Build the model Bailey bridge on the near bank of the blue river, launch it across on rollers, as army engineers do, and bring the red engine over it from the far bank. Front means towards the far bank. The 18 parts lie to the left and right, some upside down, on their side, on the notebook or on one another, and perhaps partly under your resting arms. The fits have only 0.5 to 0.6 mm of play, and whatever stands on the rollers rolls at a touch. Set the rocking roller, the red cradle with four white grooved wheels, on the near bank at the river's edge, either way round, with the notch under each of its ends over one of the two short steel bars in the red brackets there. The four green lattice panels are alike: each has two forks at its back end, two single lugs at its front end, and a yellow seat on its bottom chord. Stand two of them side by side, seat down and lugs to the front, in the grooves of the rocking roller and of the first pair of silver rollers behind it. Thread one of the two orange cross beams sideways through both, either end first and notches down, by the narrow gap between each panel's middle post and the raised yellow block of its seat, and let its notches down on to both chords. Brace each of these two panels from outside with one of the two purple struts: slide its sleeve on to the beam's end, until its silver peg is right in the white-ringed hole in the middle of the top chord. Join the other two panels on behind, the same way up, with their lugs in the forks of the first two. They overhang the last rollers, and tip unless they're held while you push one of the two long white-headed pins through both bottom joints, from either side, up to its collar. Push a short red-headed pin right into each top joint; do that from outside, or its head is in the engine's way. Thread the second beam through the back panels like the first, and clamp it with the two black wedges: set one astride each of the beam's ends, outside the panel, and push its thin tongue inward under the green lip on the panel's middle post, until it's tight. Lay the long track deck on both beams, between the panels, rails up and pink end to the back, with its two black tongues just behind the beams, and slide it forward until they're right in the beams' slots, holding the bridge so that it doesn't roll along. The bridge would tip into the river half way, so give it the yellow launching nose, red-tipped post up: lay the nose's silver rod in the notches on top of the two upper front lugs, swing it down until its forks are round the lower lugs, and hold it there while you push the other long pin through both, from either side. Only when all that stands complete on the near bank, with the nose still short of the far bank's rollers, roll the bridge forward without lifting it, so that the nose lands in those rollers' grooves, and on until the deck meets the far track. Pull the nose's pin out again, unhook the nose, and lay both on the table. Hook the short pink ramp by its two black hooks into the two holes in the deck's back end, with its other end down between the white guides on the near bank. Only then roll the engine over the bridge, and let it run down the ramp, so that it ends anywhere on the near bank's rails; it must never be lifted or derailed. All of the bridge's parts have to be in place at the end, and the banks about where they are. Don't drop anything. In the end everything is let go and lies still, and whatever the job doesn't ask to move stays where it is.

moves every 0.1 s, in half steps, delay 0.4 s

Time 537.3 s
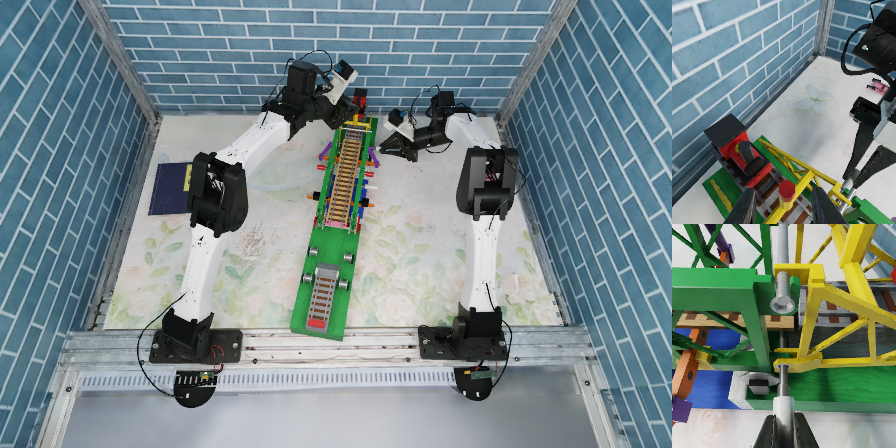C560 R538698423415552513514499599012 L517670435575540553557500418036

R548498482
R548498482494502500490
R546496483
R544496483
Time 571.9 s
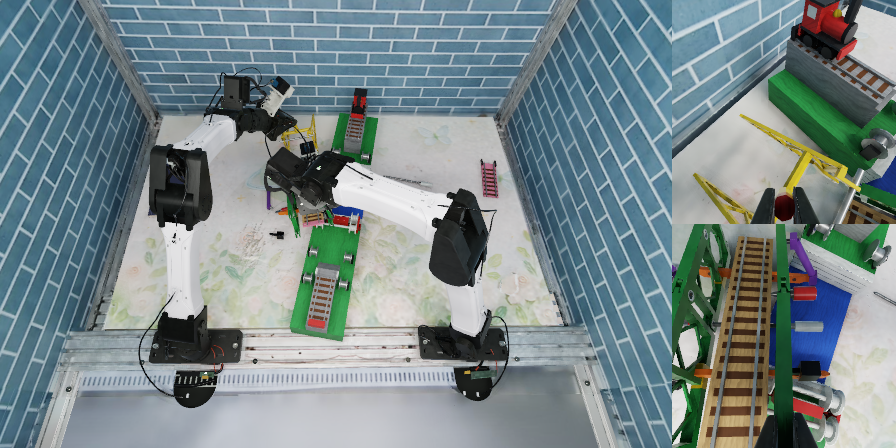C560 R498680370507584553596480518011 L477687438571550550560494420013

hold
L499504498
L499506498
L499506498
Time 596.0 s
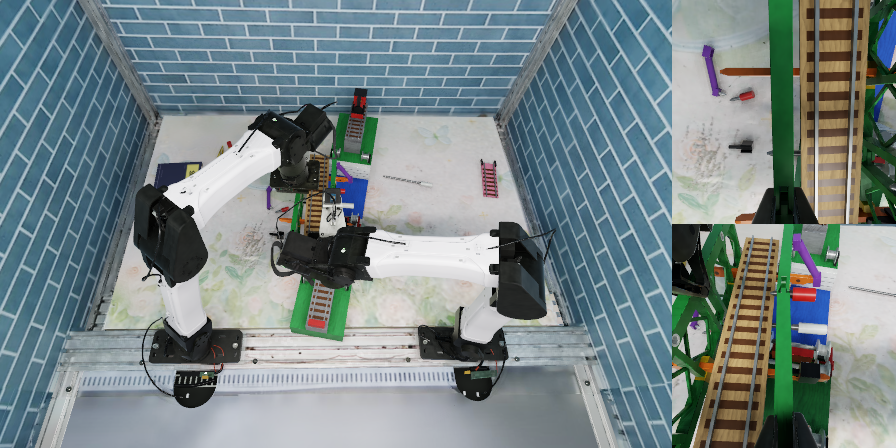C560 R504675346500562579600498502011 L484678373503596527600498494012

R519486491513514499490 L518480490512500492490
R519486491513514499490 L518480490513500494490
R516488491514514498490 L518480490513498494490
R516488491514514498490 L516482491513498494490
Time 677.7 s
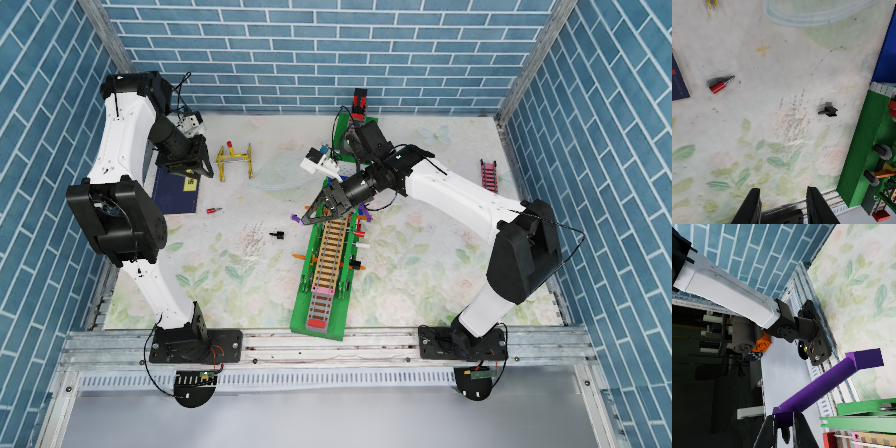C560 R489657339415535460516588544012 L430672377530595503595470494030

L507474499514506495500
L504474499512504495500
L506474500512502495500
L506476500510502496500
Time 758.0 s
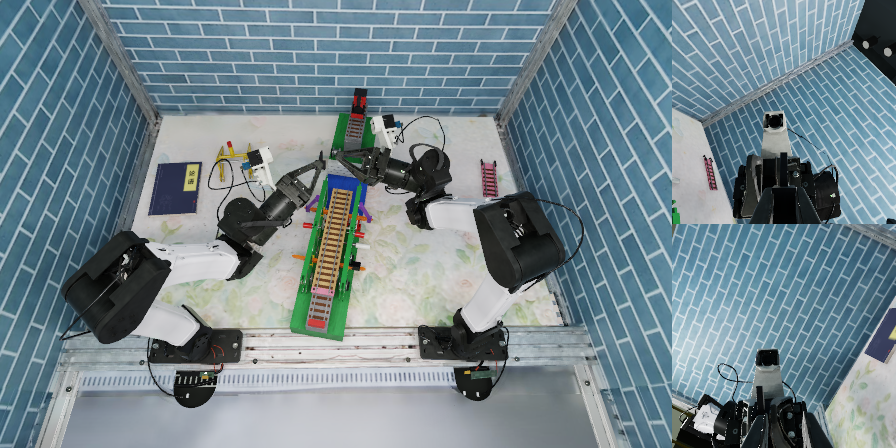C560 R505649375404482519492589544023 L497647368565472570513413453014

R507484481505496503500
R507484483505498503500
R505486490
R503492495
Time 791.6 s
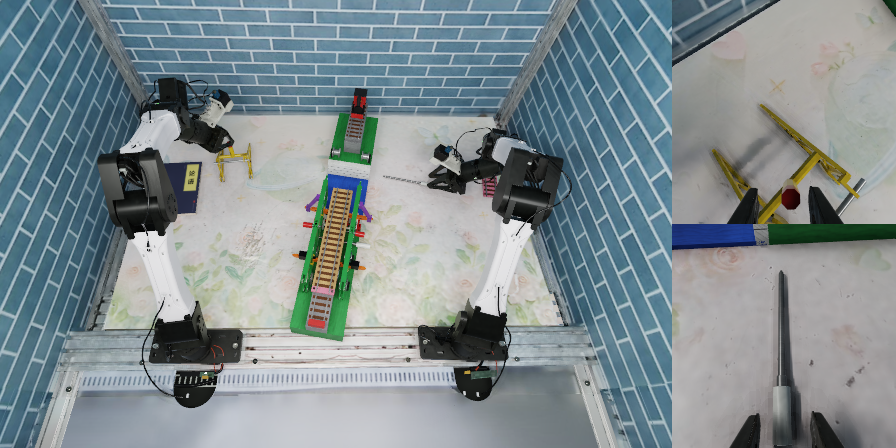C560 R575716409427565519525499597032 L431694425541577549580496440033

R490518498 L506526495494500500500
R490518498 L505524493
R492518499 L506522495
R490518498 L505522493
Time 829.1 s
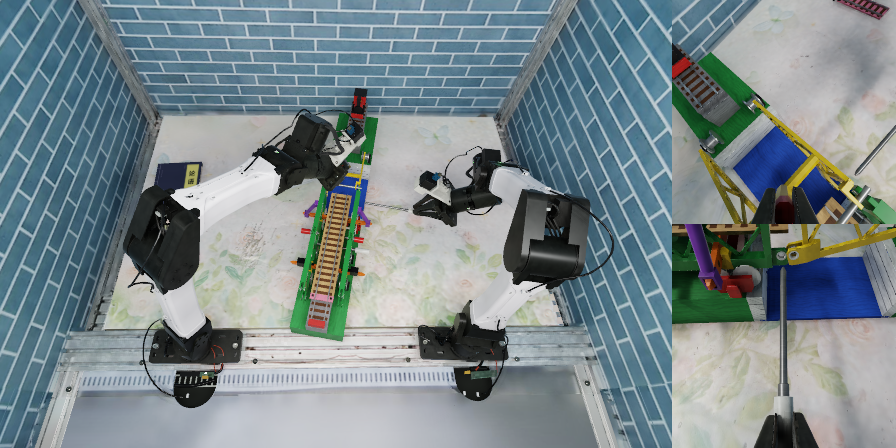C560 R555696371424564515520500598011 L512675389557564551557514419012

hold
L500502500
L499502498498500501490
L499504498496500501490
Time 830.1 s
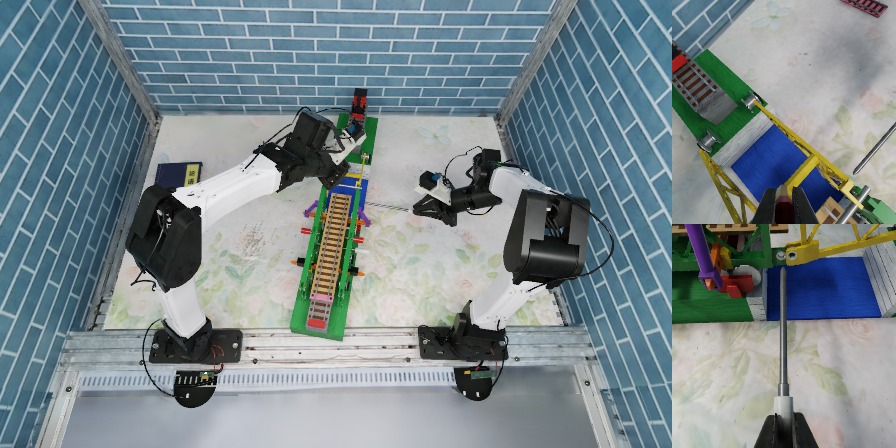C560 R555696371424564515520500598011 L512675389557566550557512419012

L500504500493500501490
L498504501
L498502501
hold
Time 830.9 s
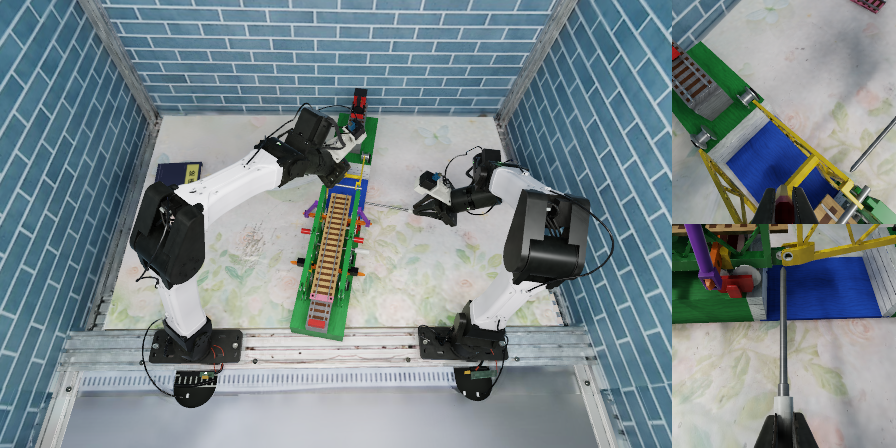C560 R555696371424564515520500598011 L512676389556568546557509418012

hold
L500502500
L500502500498500501490
hold
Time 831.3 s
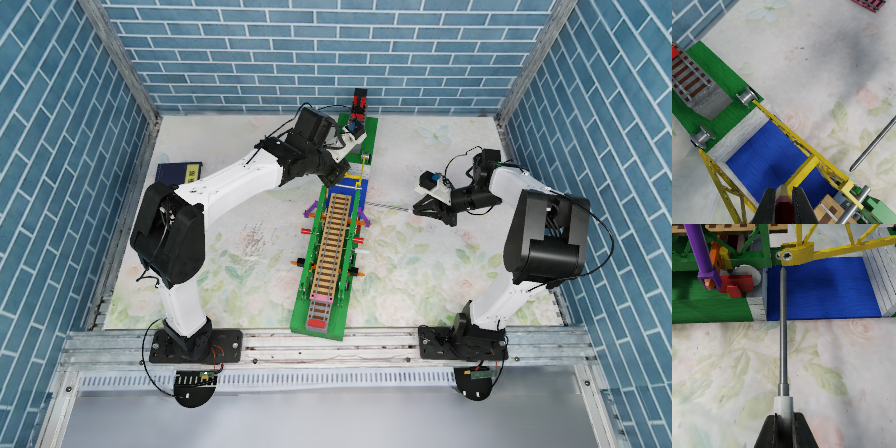C560 R555696371424564515520500598011 L512676389556569546557508418012

L500504500496500501490
hold
L498502501496500501490
L498502501496500501490
L498502501493500501490
L500502500493500501490
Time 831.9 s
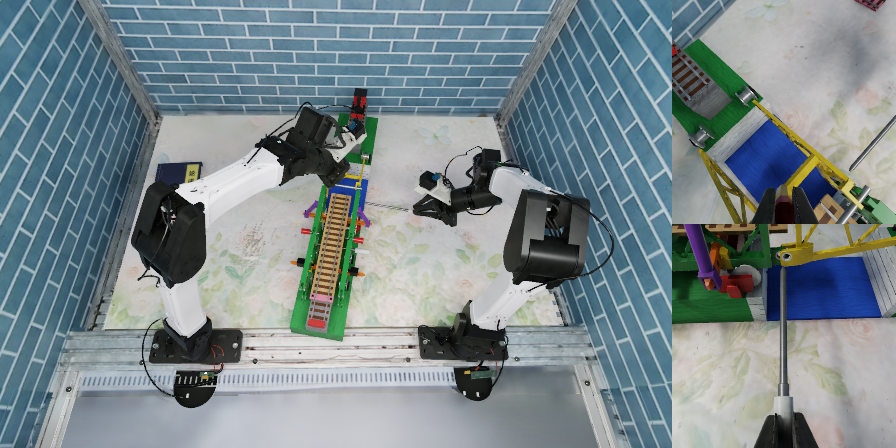C560 R555696371424564515520500598011 L512676389556569545557508418012

hold
L500502500
L500502500496500501490
hold
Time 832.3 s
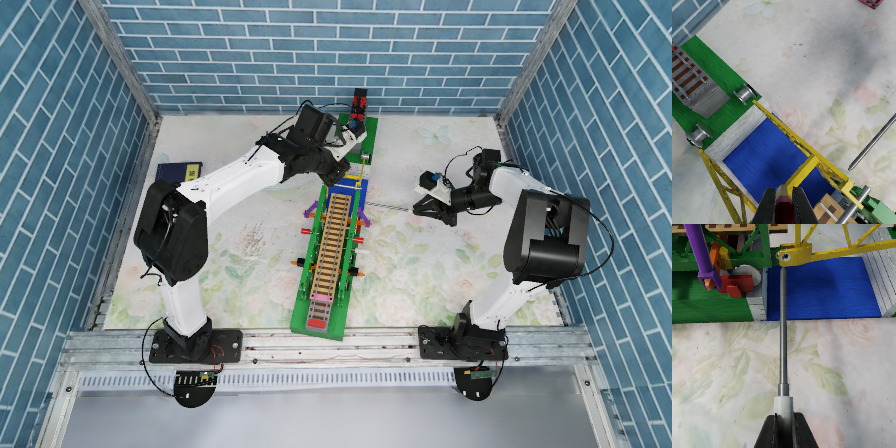C560 R555696371424564515520500598011 L512676389556571544557506418012

L500502500494500502490
L500504500
L500502500496500501490
L498504501496500501490
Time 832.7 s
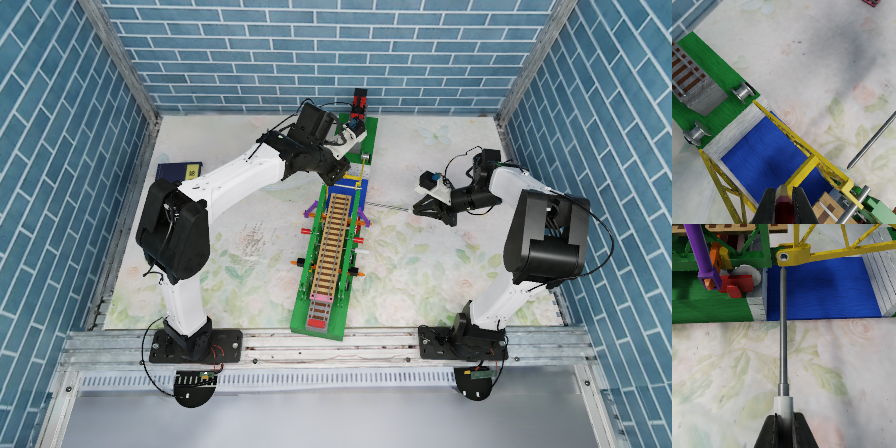C560 R555696371424564515520500598011 L512676390555572542557504418012

L498502501494500500490
hold
L500502500496500501490
hold
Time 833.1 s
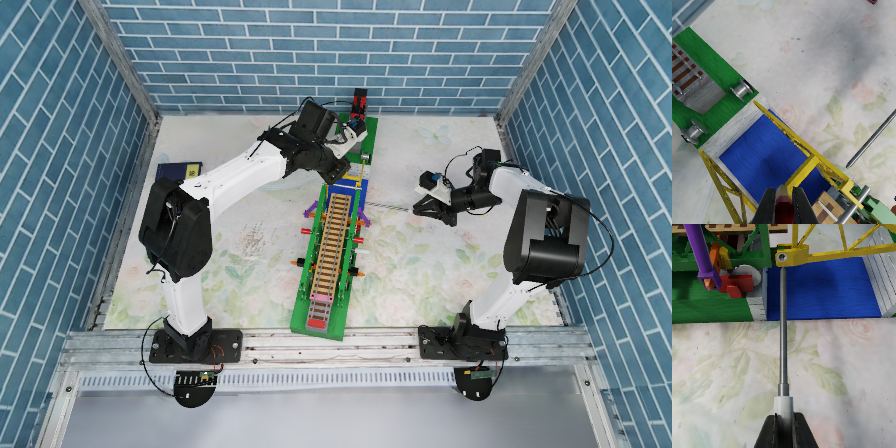C560 R555696371424564515520500598011 L512677390555573541557503418012

L501502502
hold
hold
hold
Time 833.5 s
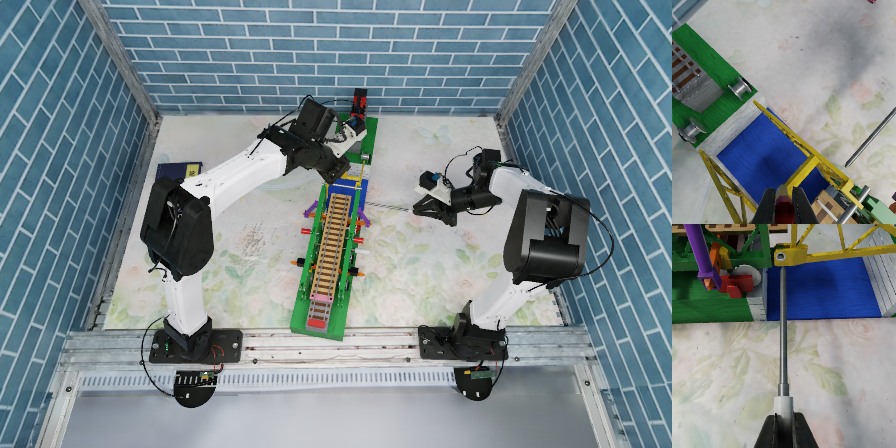C560 R555696371424564515520500598011 L512677390555574539557501418012

hold
hold
R496500501
R493502504502496499490
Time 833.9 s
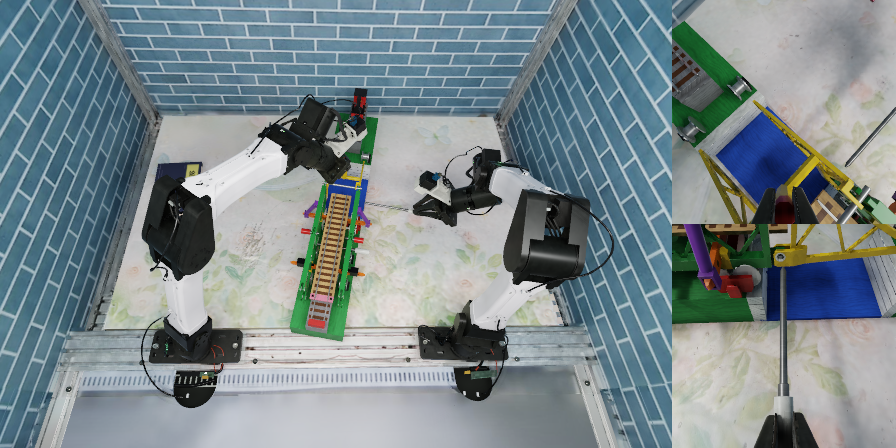C560 R555696371424564515520500598011 L512677390555575538557501418012

R488502505
R484502506
R484502509
R488502511502498499490
R489502509
R491502508
R494502508
R497502508
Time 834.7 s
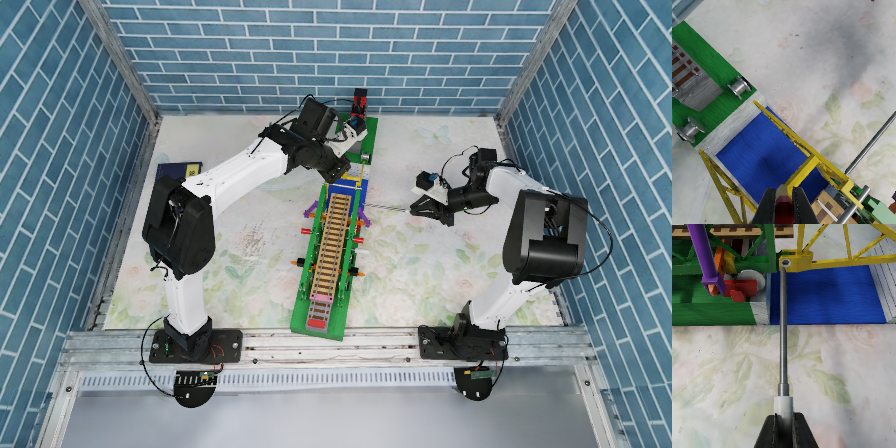C560 R553696371424564514518500598011 L512677390555575538557501418012

R498502507
R498502507
R498502507
R500502506
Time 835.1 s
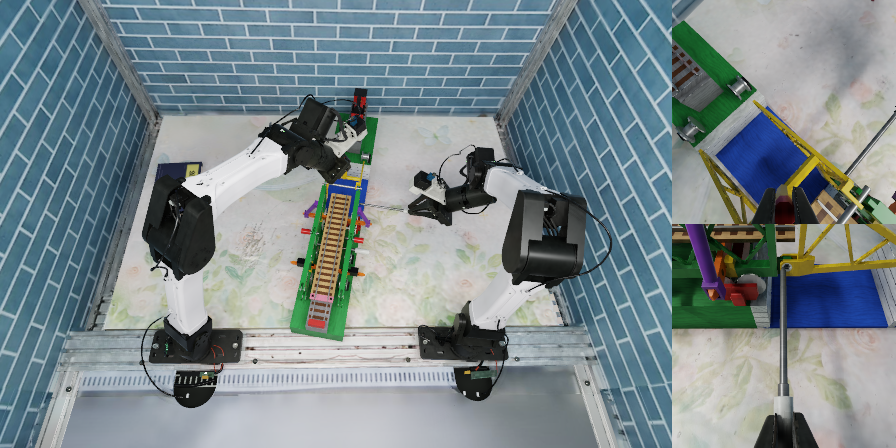C560 R552696371424564513517500599011 L512677390555575538557501418012

R500502506
R500502503
hold
hold
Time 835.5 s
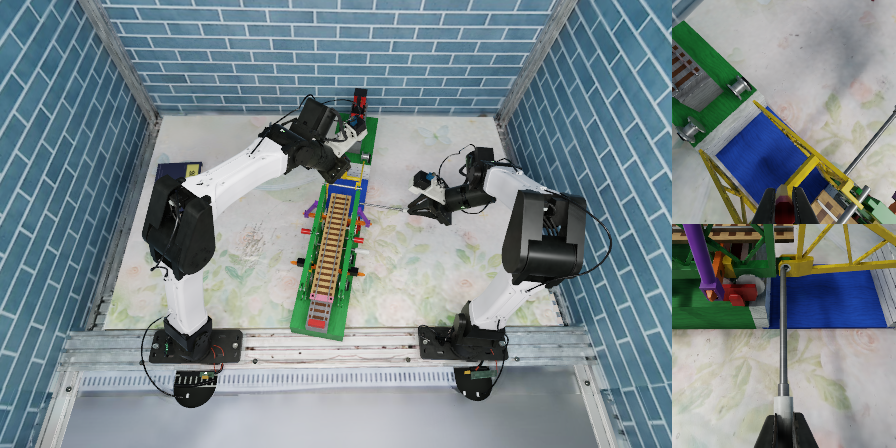C560 R552696371424564513517500599011 L512677390555575538557501418012

hold
R500500503
hold
R497502503
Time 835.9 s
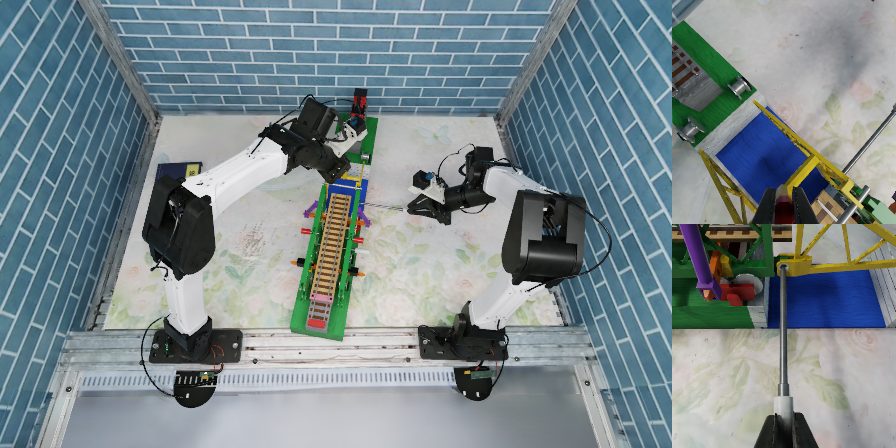C560 R552696372424564514517499598011 L512677390555575538557501418012

R494502500
R493502501
R493502501
R493502501
R493502501
R493500501
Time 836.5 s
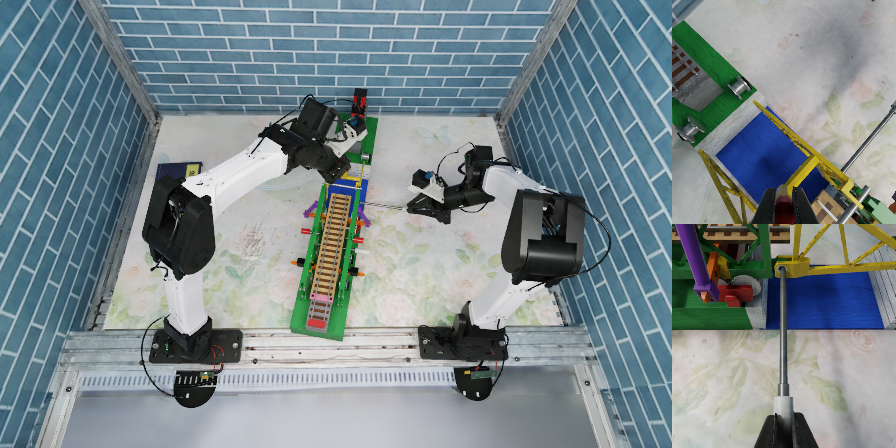C560 R551696372424564514517499599011 L512677390555575538557501418012

R494502502
R496502501
R496502501
R494502500
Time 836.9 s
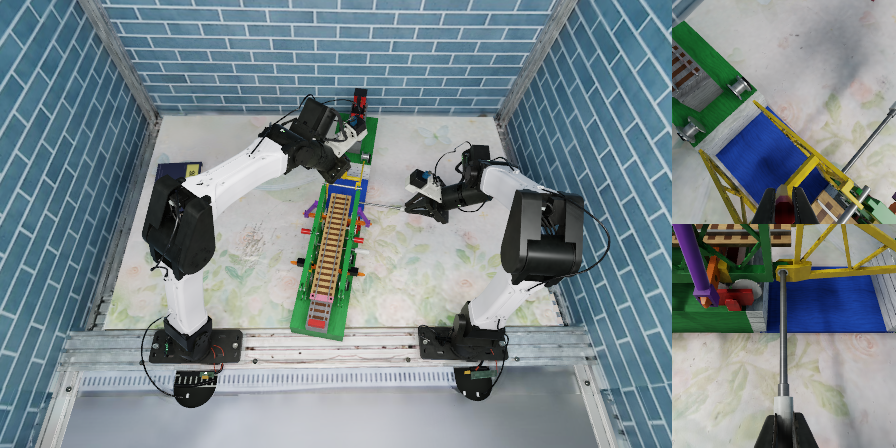C560 R550696372424564513517499599011 L512677390555575538557501418012

R493502501
R494500500
R496502498
hold
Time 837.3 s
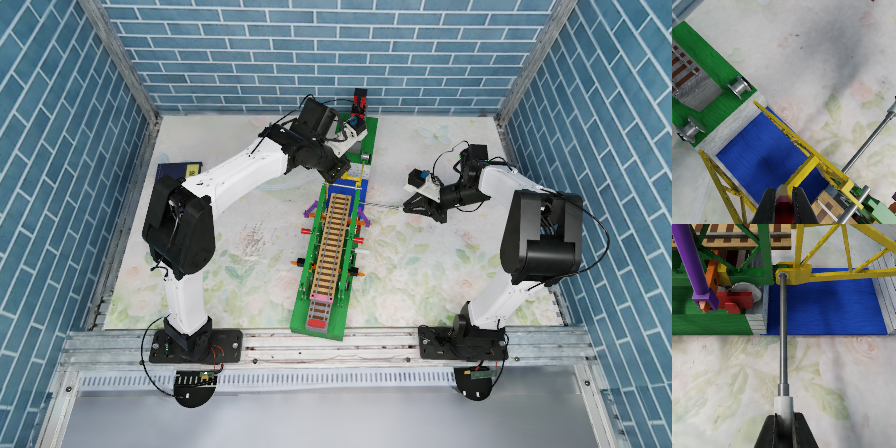C560 R549696373424564513517500599011 L512677390554575538557501418012

hold
R500502497
R502502496
R502502496
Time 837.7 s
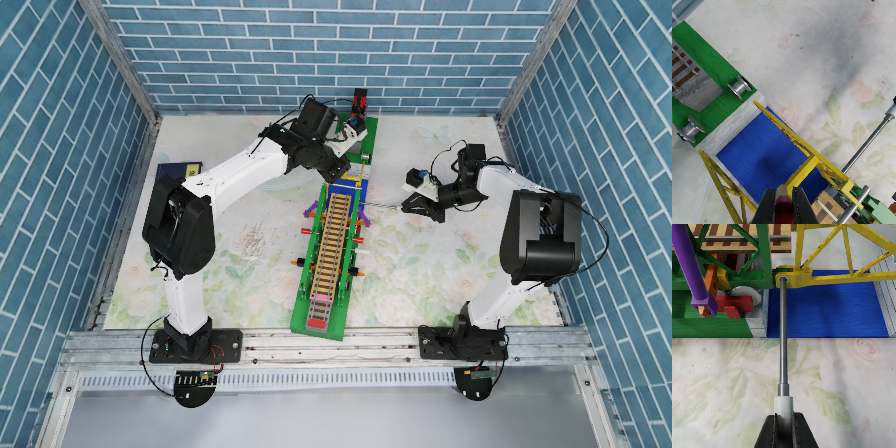C560 R548696373424564513517500599011 L512677390554575538557501418012

R502502496
hold
hold
hold
hold
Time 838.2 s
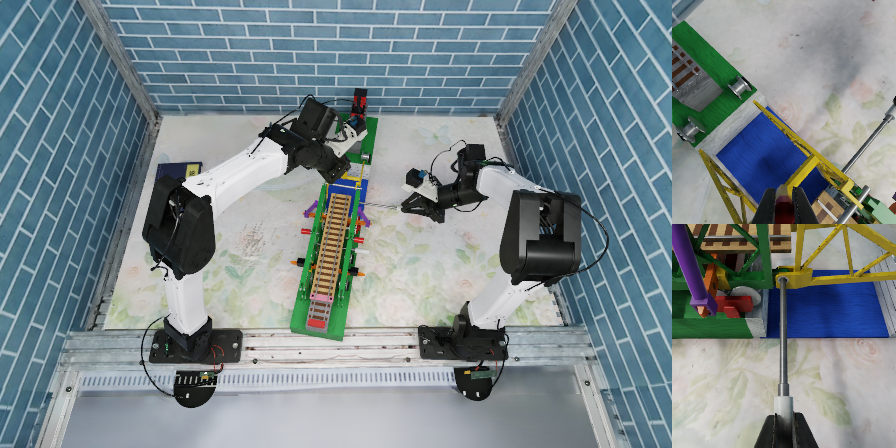C560 R548696373424564513517500599011 L513677390554575538557501418012

hold
R500498500
R496498501
R490498504
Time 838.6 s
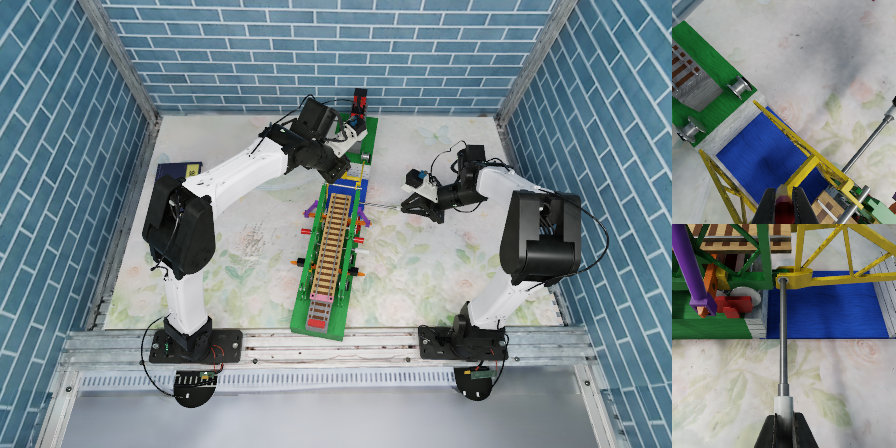C560 R548696373424564514517499599011 L513677390554575538557501418012

R486498505
R480498507
R477498510
R472498511
R470498511
R470500511
R468498509
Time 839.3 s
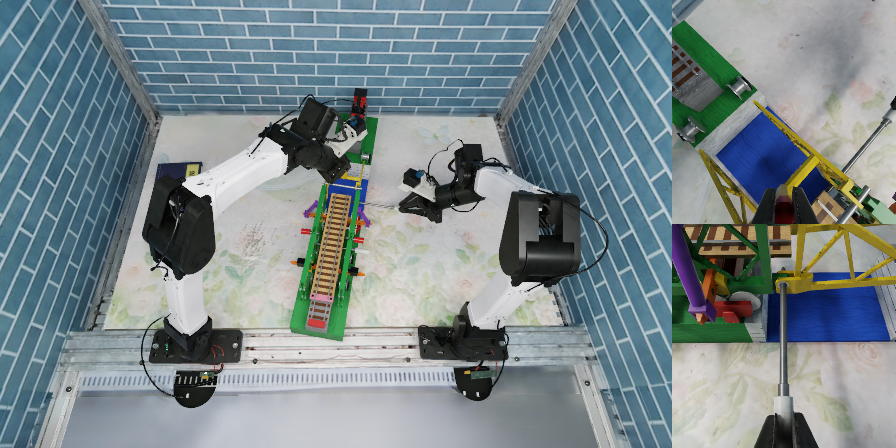C560 R546696373424564513517500598011 L513677390554575538557501418012

R468500509
R465500509
R467500508
R470500508
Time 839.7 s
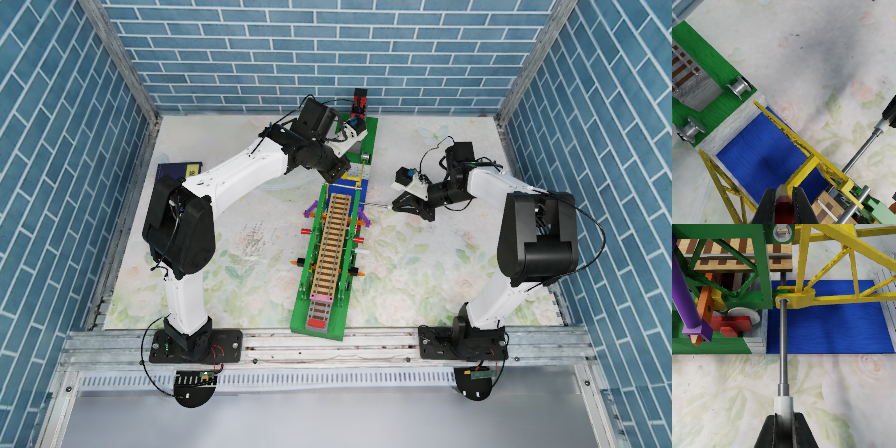C560 R542696374425564513517500599011 L513677390554575538557501418012

R477500507
R480500507
R478500506
R481500506
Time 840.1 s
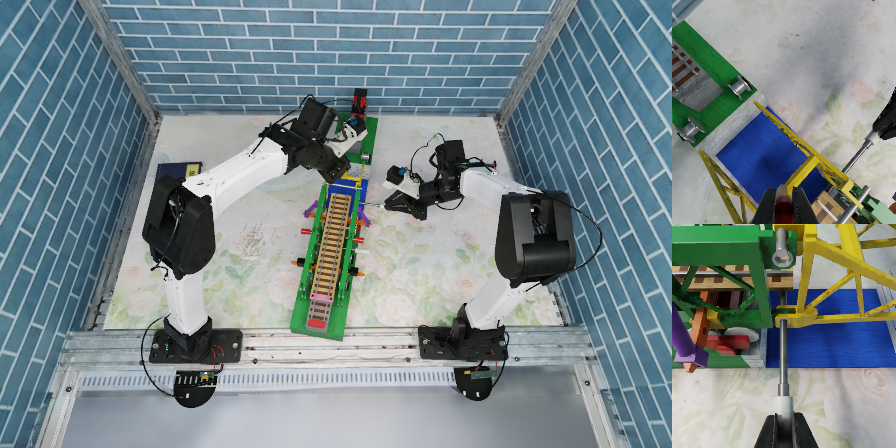C560 R537696375425565513517500599011 L513677390554575538557501418012

R483500505
R484500506
R486500505500498503490
R486500502
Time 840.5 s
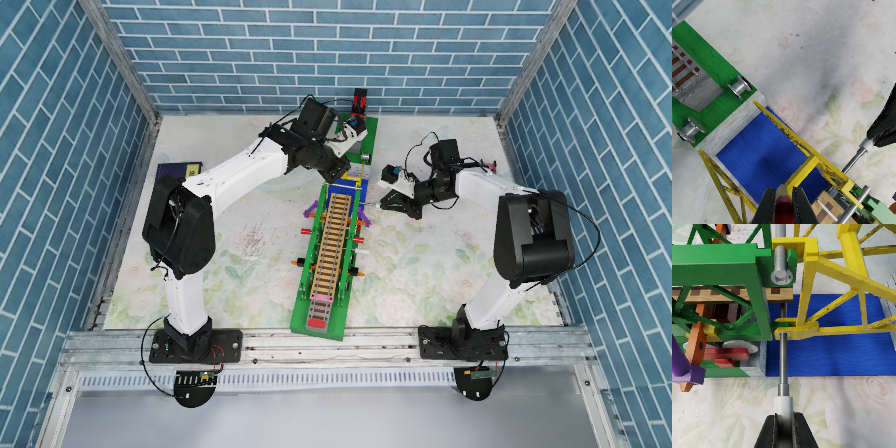C560 R534696375425565513518501598011 L513677390554575538557501418012

R489500502
R490500504
R490502504
R490500504
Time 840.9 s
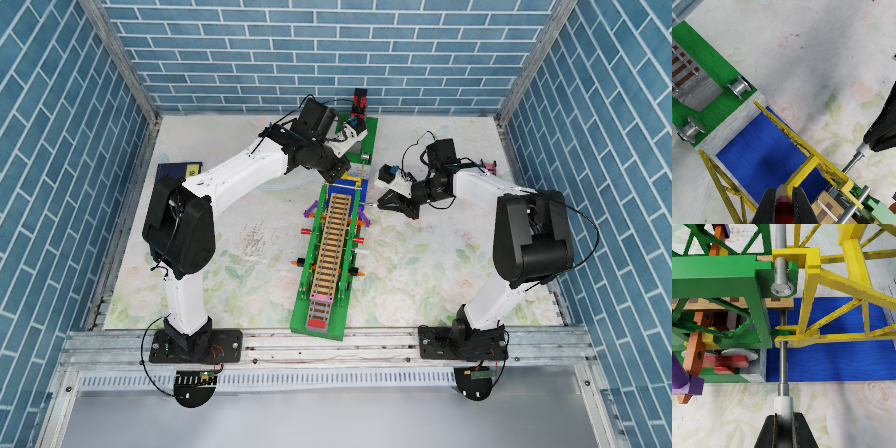C560 R533696375425565513518501598011 L513677390554575538557501418012

R491500502
R491500502
R494502502
R496500501
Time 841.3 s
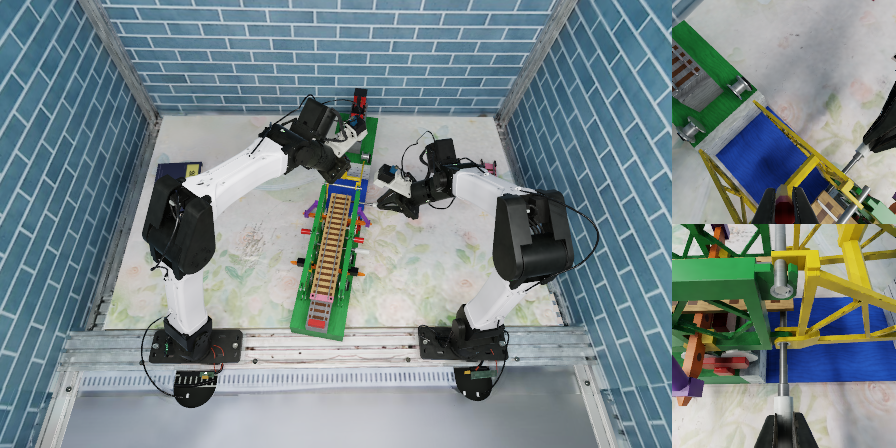C560 R533696375425565513518501598011 L513677390554575538557501418012

hold
hold
hold
hold
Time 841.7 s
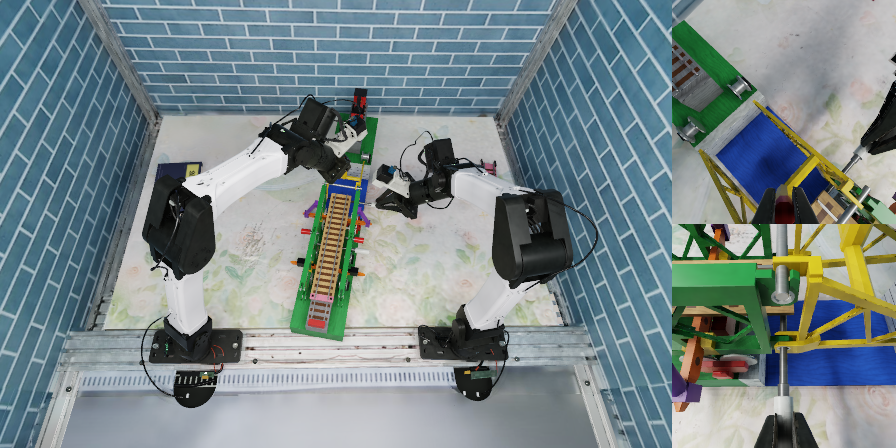C560 R532696375425565513517500598011 L513677390554575538557501418012

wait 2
R500500500
R498498501
R497498503
R494498502
R494498502
R493498504
R493498504
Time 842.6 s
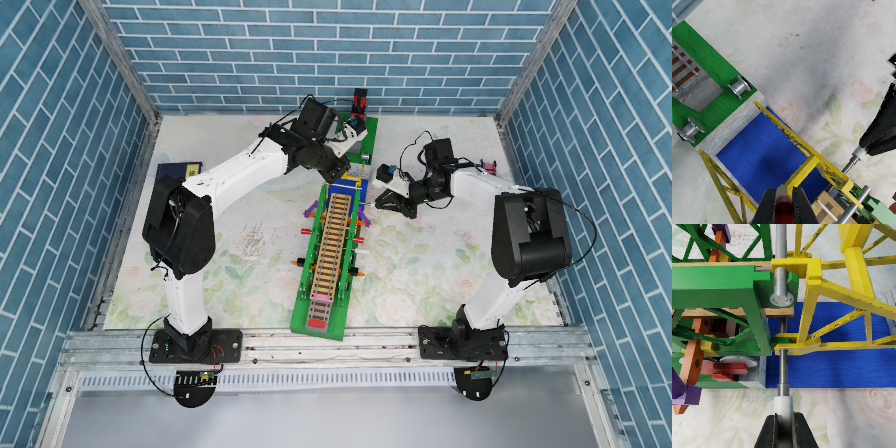C560 R532696376424564513517501599011 L513677390554575538557501418012

R493498504
R491498505503500500490
R491498505
R488498505
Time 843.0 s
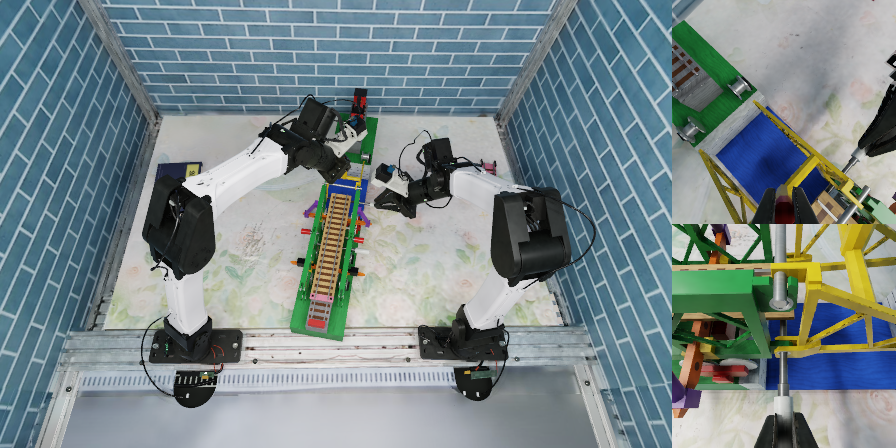C560 R531696376424564512517501599011 L513677390554575538557501418012

R488498505
R487498506
R484498506
R484498506
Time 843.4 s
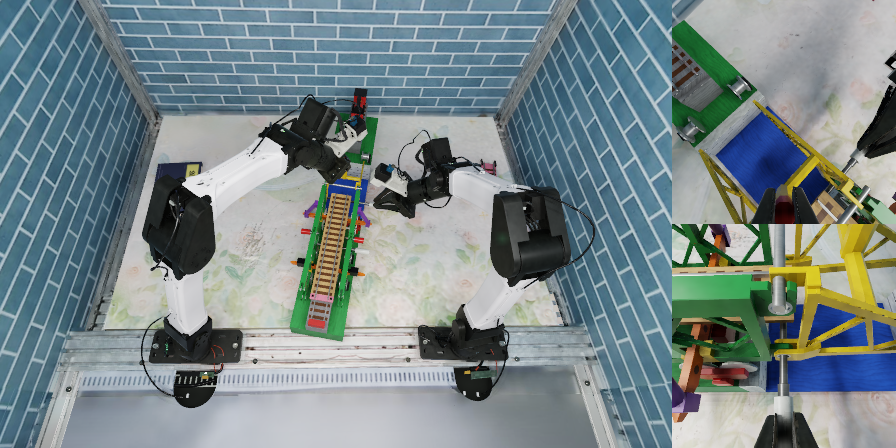C560 R531696376424564512517502599011 L512677390554575538557501418012

R484498506
R486498505506498500490
R486498505507498499490
R486498505507498499490
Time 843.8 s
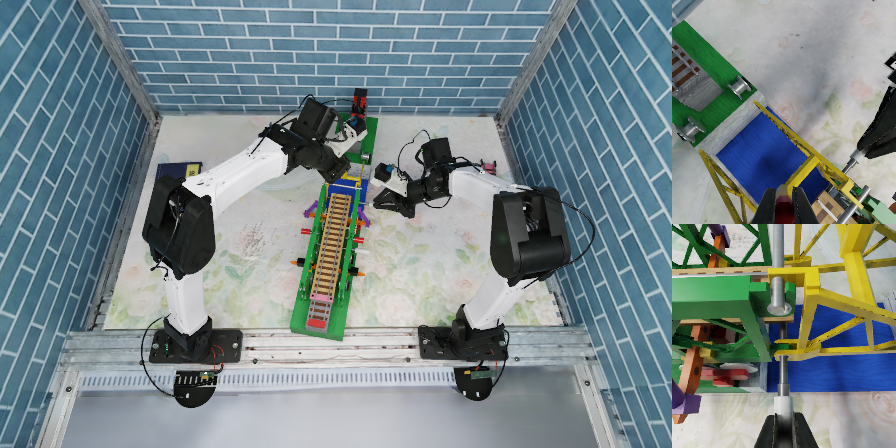C560 R530696376424564512518503598011 L512677390554575538557501418012

R486498505507498499490
R486498505506498500490
R488498505
R493498504
hold
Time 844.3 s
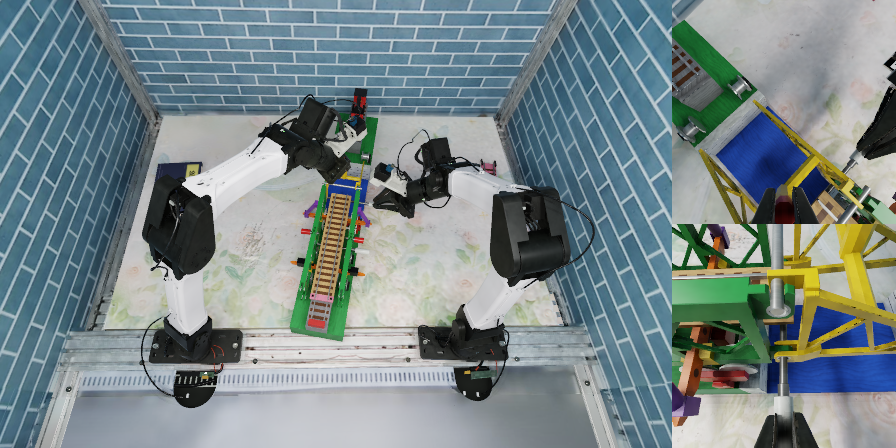C560 R530696376424564512518503598011 L512677390554575538557500418012

R506498500
R506500500
R506500500
R506500500
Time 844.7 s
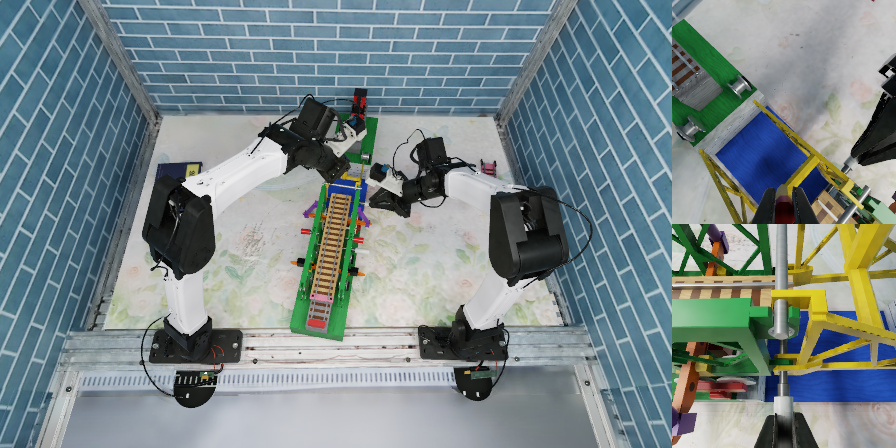C560 R528696376424564512517501599011 L512677390555575538557500418012

R504500499
R503500500
R497498500
R493498501
R489498502
R488498505502500499490
R486498505
R483498505
R487498503
R490498504
R491498502
R493498504
R493498504
